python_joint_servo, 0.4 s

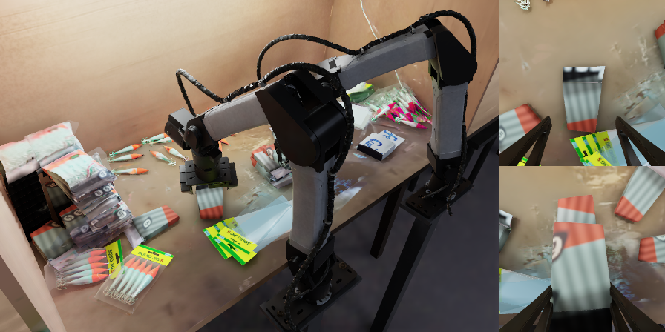R joints 50 105 80 -54 14 48, 274 41 96, 30 -1 -95, 2 -100 1, 65. L joints 10 95 59 -39 12 38, 338 254 63, 29 -17 -94, -49 -87 1, 87. Camera -257 588 705, 61 -47 -65, -61 -79 -1
right.servo_j([0.879, 1.840, 1.404, -0.940, 0.237, 0.835])
right.gripper.move(0.065)
left.servo_j([0.180, 1.651, 1.024, -0.683, 0.216, 0.659])
left.gripper.move(0.087)

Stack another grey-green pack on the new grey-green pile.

right.servo_j([0.883, 1.830, 1.402, -0.917, 0.267, 0.839])
right.gripper.move(0.055)
left.servo_j([0.182, 1.651, 1.024, -0.683, 0.217, 0.659])
left.gripper.move(0.088)
